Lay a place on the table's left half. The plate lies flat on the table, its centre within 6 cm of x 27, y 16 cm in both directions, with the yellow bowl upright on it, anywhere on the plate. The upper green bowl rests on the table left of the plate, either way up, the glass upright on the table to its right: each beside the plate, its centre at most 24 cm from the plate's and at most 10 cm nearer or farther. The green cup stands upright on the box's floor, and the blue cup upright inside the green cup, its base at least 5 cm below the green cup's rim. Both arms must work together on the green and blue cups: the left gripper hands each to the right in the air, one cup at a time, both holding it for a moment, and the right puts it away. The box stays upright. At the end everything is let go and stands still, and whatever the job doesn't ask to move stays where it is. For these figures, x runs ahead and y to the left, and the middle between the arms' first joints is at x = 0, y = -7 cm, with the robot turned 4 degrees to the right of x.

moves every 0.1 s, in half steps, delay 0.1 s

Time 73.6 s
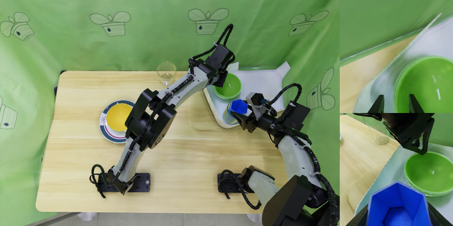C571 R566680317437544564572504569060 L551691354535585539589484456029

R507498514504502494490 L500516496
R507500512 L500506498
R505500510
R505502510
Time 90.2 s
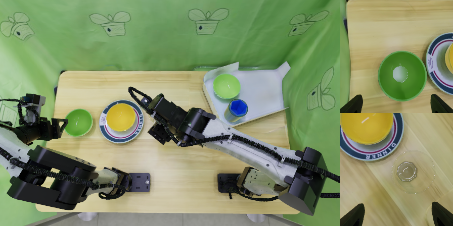C571 R495671300465589529560498580080 L401672305517580557598489487080

R500478500506500506500
R502478500506500506500
R500478500504498506500
R500486500
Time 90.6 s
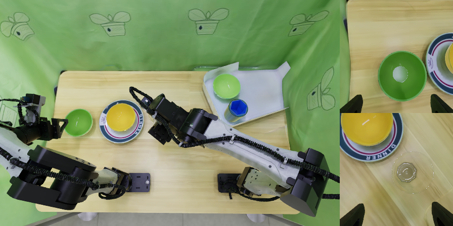C571 R495669300463588531560498580080 L401672305517580557598489487080

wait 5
R498504498
R498502498
R498502498
R498502498
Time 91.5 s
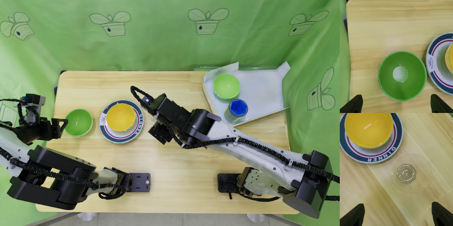C571 R495668300462587531560498580080 L401672305517580557598489487080

R498502498
hold
hold
hold
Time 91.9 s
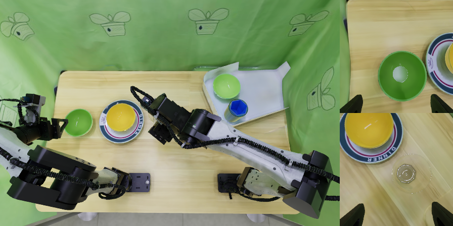C571 R495668300462587531560498580080 L401672305517580557598489487080

hold
hold
hold
hold
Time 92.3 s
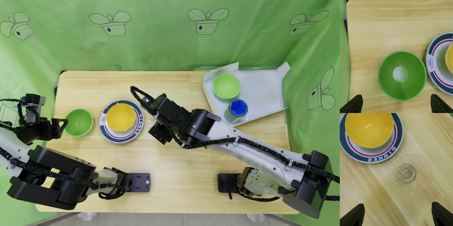C571 R495668300461587531560498580080 L401672305517580557598489487080

hold
hold
hold
